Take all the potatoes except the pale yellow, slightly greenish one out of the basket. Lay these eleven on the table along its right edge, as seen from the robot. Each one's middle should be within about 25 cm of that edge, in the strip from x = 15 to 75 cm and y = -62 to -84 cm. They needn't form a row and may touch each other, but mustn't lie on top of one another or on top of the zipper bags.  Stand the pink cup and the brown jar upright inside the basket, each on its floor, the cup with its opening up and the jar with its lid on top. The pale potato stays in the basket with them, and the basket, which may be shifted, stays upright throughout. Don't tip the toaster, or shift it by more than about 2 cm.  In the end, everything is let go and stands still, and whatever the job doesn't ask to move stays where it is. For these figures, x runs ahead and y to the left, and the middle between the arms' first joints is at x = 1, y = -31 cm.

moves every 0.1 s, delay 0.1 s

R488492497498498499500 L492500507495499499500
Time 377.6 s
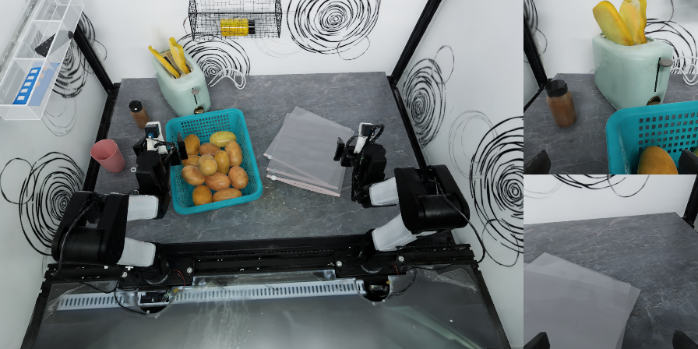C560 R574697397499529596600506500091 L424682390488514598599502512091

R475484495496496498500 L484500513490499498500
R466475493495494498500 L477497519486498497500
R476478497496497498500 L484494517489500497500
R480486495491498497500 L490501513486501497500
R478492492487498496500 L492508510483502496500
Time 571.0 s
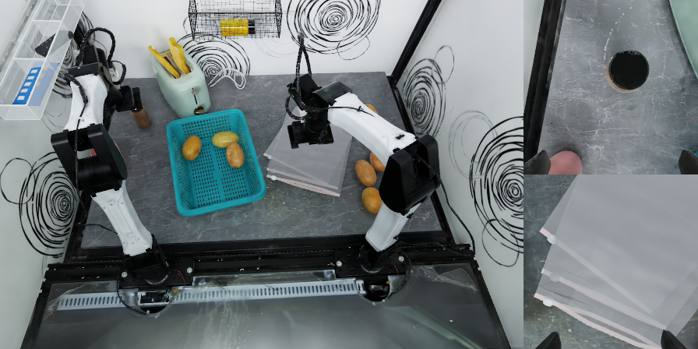C560 R531684384496597524599500516075 L389682414490591540597500526091

R466495509507502499500
R467496509507503499500
R466496510507504499500
R460496510507503499500
R467497507506502499500
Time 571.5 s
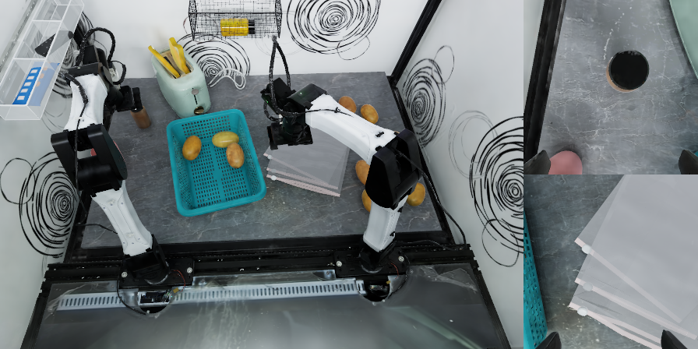C560 R514684384495596528599500517075 L389682414490591540597500526091

R468498506506503499500
R467499506506503498500
R461499508506503498500
R468500505505502498500
R470501503505503498500
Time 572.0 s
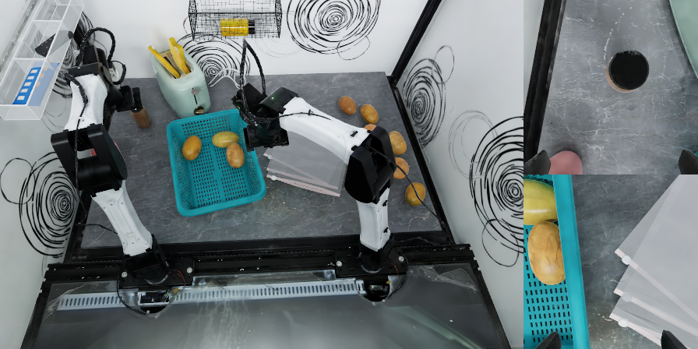C560 R498685383494595532598500519075 L389682414490591540597500526091

R470501503505503498500
R464501506505503498500
R469502503504502498500
R475503502504502497500
R483503502503503496500
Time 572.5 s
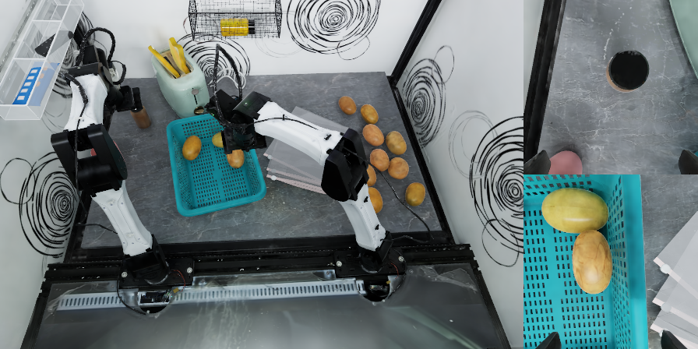C560 R484687383492594534598501519075 L389682414490591540597500526091

R483501504504503497500
R485502503504502497500
R490502502503502496500
R492502502503502497500
R494501503503502497500
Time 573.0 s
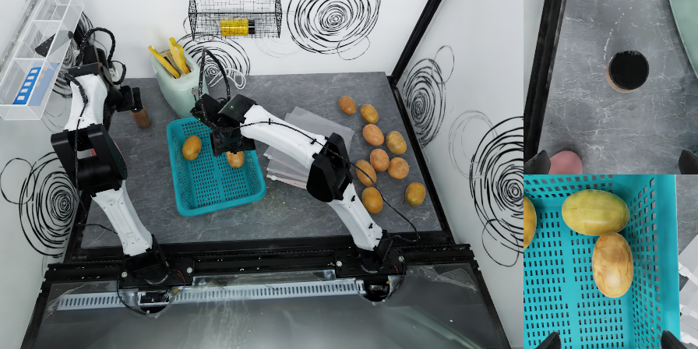C560 R477688383493593535598500519075 L389682414490591540597500526091

R495502502503502497500
R494501503503502497500
R493502502503502497500
R496502502503502497500
R499502502502501496500
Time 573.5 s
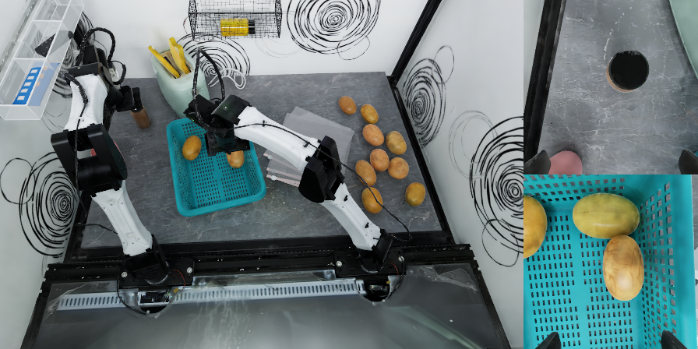C560 R473688382493593536598500518075 L389682414490591540597500526091

R502501502502501496500
R502500503503501497500
R504501502503501497500
R503501502503501497500
R502500502502501498500
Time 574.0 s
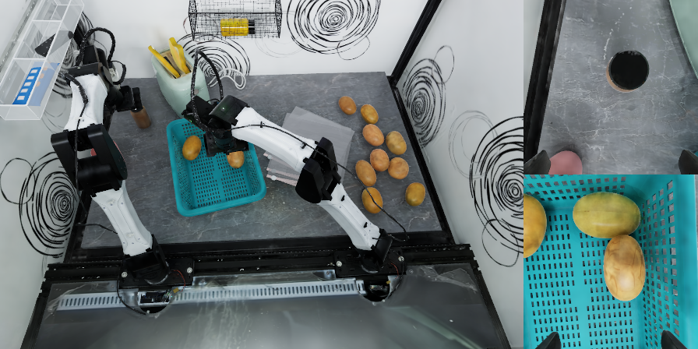C560 R474689383495593536598498518075 L389682414490591540597500526091

R500498502
R500499502
hold
hold
R499502500
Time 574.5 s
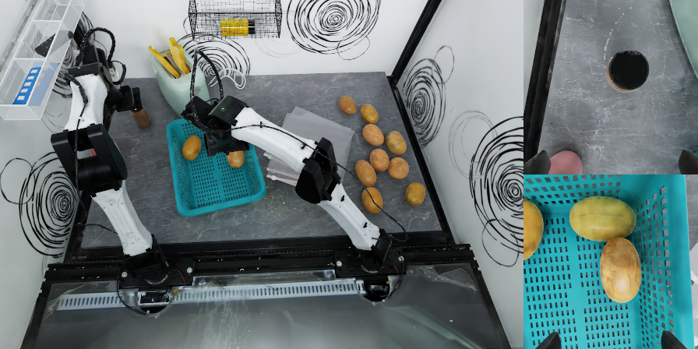C560 R474688383496592538598497517075 L389682414490591540597500526091

hold
hold
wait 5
R500514505499500499500
R500527511498499498500
R500535514498499497500
